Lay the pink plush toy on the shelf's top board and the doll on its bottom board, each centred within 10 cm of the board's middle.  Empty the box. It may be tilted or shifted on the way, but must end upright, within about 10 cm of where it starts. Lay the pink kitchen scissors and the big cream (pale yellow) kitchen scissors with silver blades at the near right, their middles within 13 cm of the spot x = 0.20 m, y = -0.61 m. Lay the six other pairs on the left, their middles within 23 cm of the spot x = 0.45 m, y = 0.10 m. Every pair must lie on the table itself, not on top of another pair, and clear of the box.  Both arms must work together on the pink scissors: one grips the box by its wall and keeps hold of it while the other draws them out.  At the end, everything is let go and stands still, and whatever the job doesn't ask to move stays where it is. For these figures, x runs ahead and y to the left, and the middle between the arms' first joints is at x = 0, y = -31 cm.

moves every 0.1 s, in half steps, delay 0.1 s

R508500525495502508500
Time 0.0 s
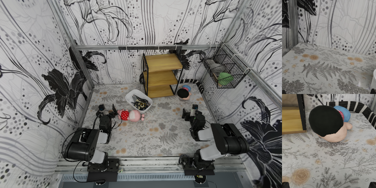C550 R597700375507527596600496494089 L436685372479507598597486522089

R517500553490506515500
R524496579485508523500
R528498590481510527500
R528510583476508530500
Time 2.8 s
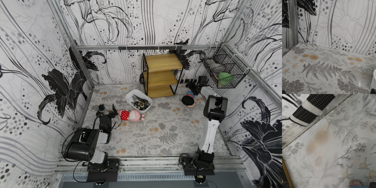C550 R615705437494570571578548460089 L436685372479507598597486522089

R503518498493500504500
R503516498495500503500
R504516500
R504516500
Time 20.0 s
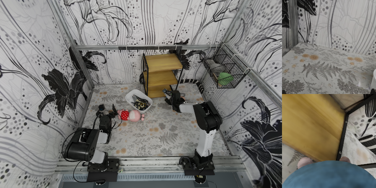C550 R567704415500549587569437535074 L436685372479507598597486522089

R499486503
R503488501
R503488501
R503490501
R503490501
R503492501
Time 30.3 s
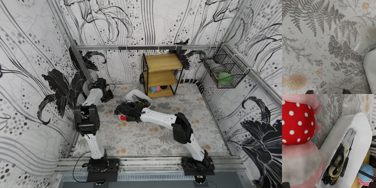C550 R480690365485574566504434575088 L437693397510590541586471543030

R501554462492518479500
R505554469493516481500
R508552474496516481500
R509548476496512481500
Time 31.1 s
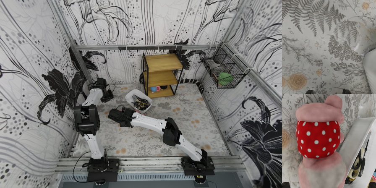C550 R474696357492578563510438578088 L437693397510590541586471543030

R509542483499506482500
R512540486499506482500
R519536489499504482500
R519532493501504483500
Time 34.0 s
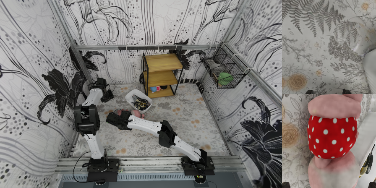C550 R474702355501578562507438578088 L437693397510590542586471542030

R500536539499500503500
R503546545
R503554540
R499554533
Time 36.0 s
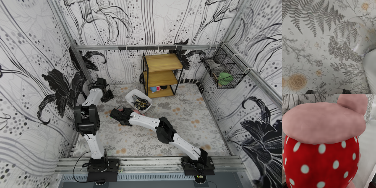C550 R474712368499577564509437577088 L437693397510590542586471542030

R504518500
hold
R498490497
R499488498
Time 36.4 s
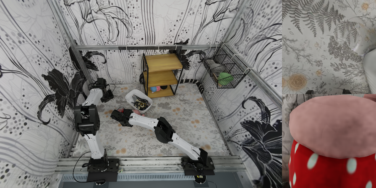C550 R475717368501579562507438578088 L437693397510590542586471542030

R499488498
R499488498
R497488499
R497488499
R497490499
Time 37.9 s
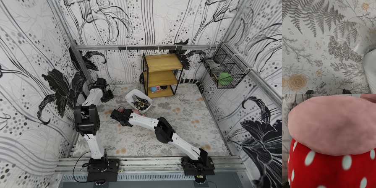C550 R475716368501578562507438578079 L437693397510590542586471542030

R501500497498500501463
R499502498498500501471
R500500500498500501471
R500500500500500500471
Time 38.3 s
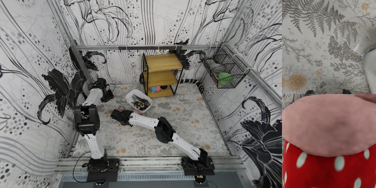C550 R475716368501578562507438578063 L437693397510590542586471542030

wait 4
R507472491
R513442483
R528400484503500501490
R538362489508498502490
R547346512514494503490
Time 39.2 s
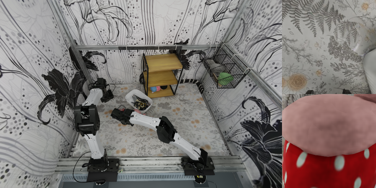C550 R477709366501579561507439579062 L437693397510590542586471542030

R555346535520492502490
R560362558522490498490
R565374578523492496490
R568382587525492495490
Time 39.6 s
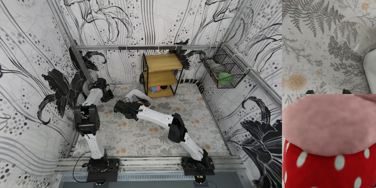C550 R484685369494575566505435576062 L437693397510590542586471542030

R567384586525490495490
R570380579527488498490
R572374574528486500490
R578374568528484504490
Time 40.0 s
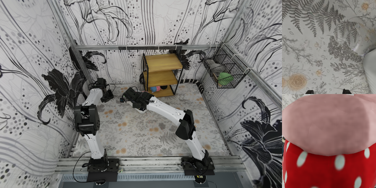C550 R496668381492569572502428569062 L437693397510590542586471542030

R575374565529482506490
R576378562530482508490
R573378561533480508490
R569382566535480507490
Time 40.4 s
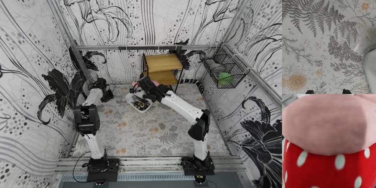C550 R512650390487560579500421561062 L437693397510590542586471542030

R566382572536478506490
R557380587536478506490
R548384597535478505490
R531396596533478504490
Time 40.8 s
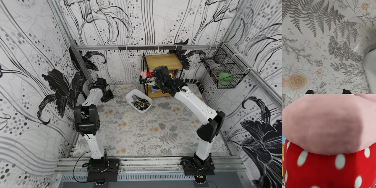C550 R526634400480549585498413550062 L437693397510590542586471542030

R514414594531480505490
R504448593523482500490
R494482576515484498490
R503490580514486496490
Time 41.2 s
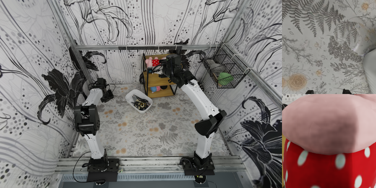C550 R533619413473536589498407537062 L437693397510590542586471542030

R513490581515488498490
R521478594521488499490
R518486578516492500490
R513506576513492499490
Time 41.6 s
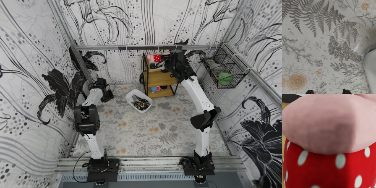C550 R537616423470531590496405531062 L437693397510590542586471542030

R505522567510490497490
R503528568510490497490
R507526566511494498490
R508520560512496500490
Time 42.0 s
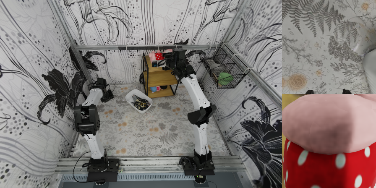C550 R539619431467530590493405529061 L437693397510590542586471542030

R503508547513496502490
R497502539513496502490
R496502533513496502490
R496506533513498502490
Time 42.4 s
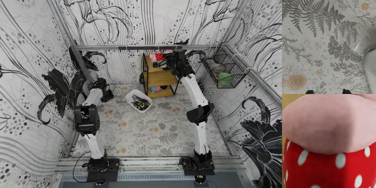C550 R540622435466530589492404528061 L437693397510590542586471542030

R497516534511498503490
R500518531508500502490
R502502527511500503490
R502482520515500505490
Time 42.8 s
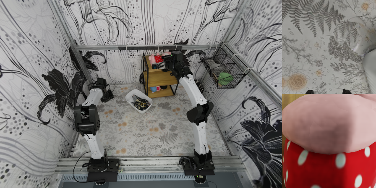C550 R539628438466531589491405530061 L437693397510590542586471542030

R503478517516500504490
R505482516514500503490
R506476510511500503490
R507474508509500504490
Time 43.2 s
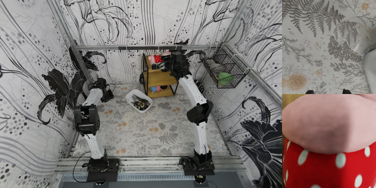C550 R539628439465529589491404528061 L437693397510590542586471542030

R507474508509500504490
R505476509509500504490
R504478507508500502490
R499486505508500502490
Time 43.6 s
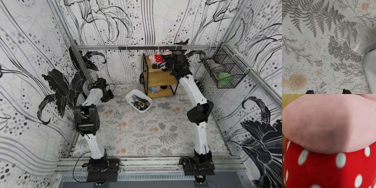C550 R540626440465527590492404526061 L437693397510590542586471542030

R496496505
R496510505
R498516504
R497520502
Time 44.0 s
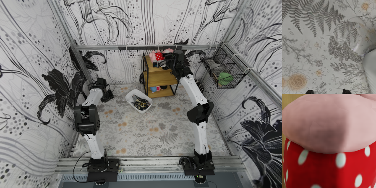C550 R540623440465522591494402521061 L437693397510590542586471542030

R498518501
R498514501
R499504498
hold
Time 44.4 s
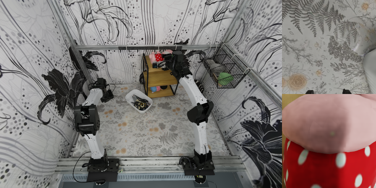C550 R540625441465524591493403523061 L437693397510590542586471542030

hold
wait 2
R499498498500500500528
R499498498500500500528
R502498499500500500522
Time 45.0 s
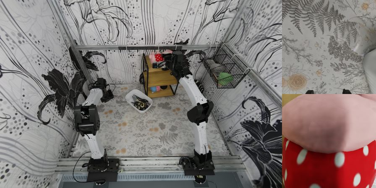C550 R540625441465524591493403523076 L437693397510590542586471542030

R502498499
hold
hold
hold
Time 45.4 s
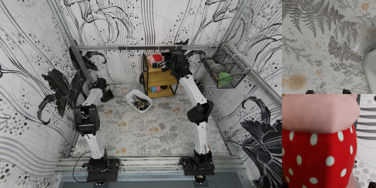C550 R540625441465524591493403523087 L437693397510590542586471542030

hold
R510492473
R519486449
R527480424
R530472417
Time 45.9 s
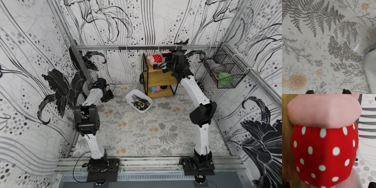C550 R541626436465526590492403525087 L437693397510590542586471542030

R523470437
R531486447501502513500 L522504501495500499500
R540508450495502524500 L545506501488502495500
R546530452489502528500 L554506501485502495500
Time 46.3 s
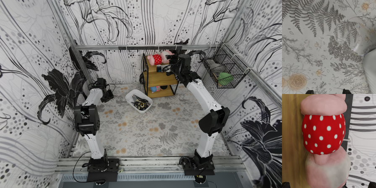C550 R546622424465525590493403524087 L437693397510591541586471543030

R548530460487502533500 L576512499482506492500
R542522466491502536500 L586518493475504489500
R536528467490502538500 L592520490471504490500
R524522479492500530500 L570518489476502491500
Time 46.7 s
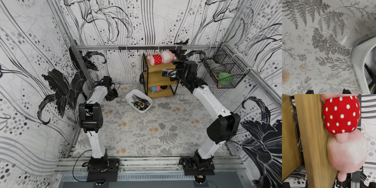C550 R554629416464528589506405532087 L448694399514593535586471542030

R523524480492500530495 L570520481473502490500
R526528477492500533495 L574522479472502491500
R535540470488502535500 L588522483471502490500
R528526476491500528500 L572522480474502492500
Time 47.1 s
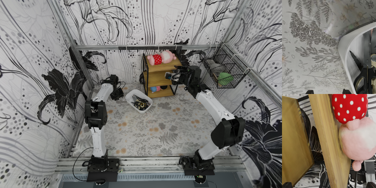C550 R559635412461528588519409537083 L459695400518595526586472543030

R525522476492500530493 L575520474473504490500
R527528470492500533493 L576516476471502490500
R534544463488500535500 L589514482470504488500
R528532472490500529500 L569516480473502490500
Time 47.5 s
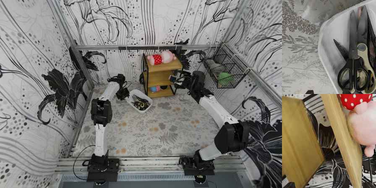C550 R564641407459527587531414541076 L471697400522596518586472542030

R527532470491500531491 L568534466470504492500
R530536464490500534491 L564546460468502493500
R539550456486502536500 L568554466469502491500
R542552454487502538492 L550544470475500494500
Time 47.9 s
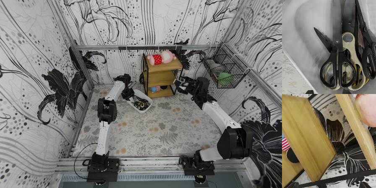C550 R570648401457527586543422546068 L482700399527596508586472543030

R541550455487500538492 L530528473481500495500
R539552451488500539495 L513510478487498498500
R523532468492498530500 L507502484492498498500
R522532466492498530491 L505502485492500498500
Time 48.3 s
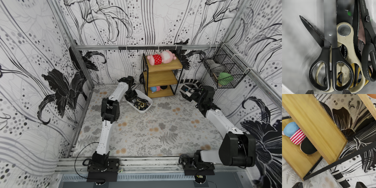C550 R578658393456526586556434549060 L487704397529596503586473544030

R525534464492498533491 L503502486492500498500
R540552453486500536495 L503502489493500500500
R526540466489498528500 L502504492
R522538466490496529492 L501508495
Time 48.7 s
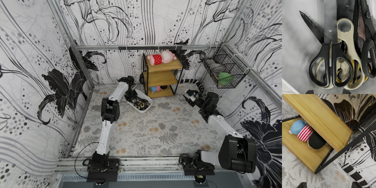C550 R584664387455524586566445551051 L487704397529596501586473544030

R523540461491496531492 L500510496
R534552452488500535500 L499508498
R534556447486500539492 L500504500
R529554448487498540492
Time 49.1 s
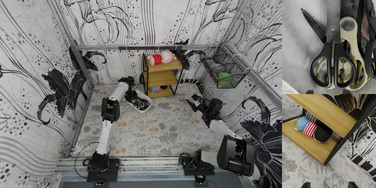C550 R590672380453523586574457552042 L487705396529596499586474545030

R528550449487498538500
R527550447487498538500
R527552447487496538500
R523554449485496537500
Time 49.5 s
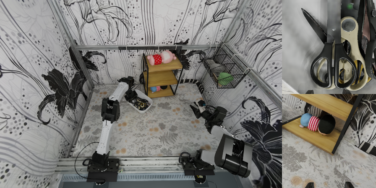C550 R597680372453519586582473551036 L487705396529596499586475545030

R511542463488494530500
R505536469490494527500
R503534470491494524500
R509538469490496522500
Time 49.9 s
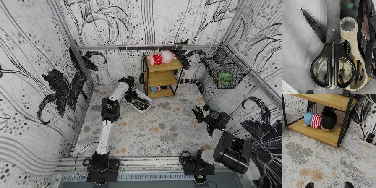C550 R601685367451517586585485551036 L487705396529596499586474545030

R507536473490496522500
R503530477491496520500
R499528479490496518500
R499526479491496517500
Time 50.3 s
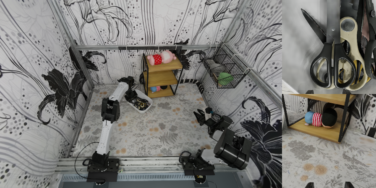C550 R603688364451515586586492551036 L487705396529596499586474545030

R499528479491498517500
R499532479490498518500
R499530482490498515500
R499522487492498514500
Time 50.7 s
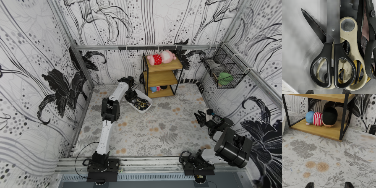C550 R604690362451514586586496550036 L487705396529596499586474545030

R496520489493496511500
R492518491493496511500
R492518491493498511500
R493518492492498510500
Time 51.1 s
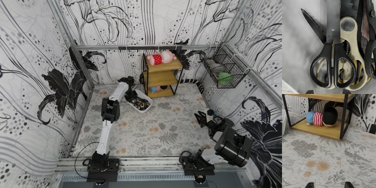C550 R604690361450514586586497551036 L487705396529596499586474545030

R493520492492498510500
R496516493492498510500
R497514495493498509500
R497508495496500505500
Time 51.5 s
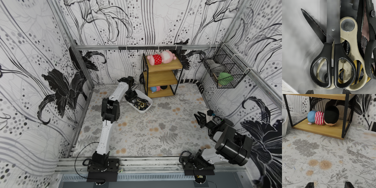C550 R604692361449514585586500551036 L487705396529596499586474545030

R496504498
hold
hold
hold
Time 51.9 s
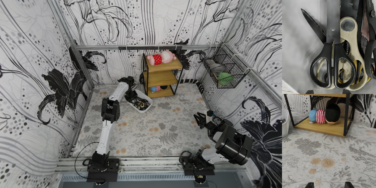C550 R603693360449514585586503551036 L487705396529596499586474545030

hold
hold
hold
hold
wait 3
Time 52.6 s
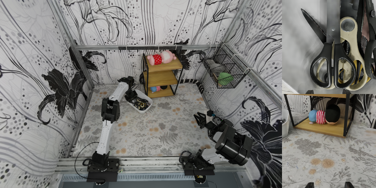C550 R603693360449514585586503551036 L487705396529596499586474545030

hold
L506514499499500494500
L513528499497502488500
L514528496496502489500
L516530495497502490500
L517530497499502494500
L516532495
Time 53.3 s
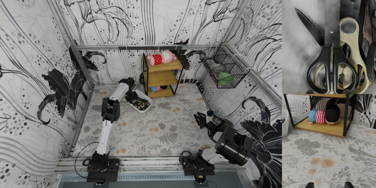C550 R604693360449514585586503551036 L489708396532595498585472545030

L513530495
L516526495
L517528493
L517526493
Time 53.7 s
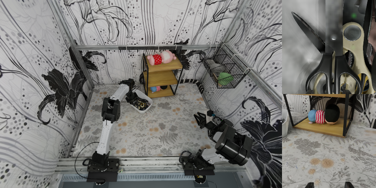C550 R604693360449514585586503551036 L489711397532595499585472545030

L515528491497502495500
L513524490495502496500
L510520489495500496500
L510514489
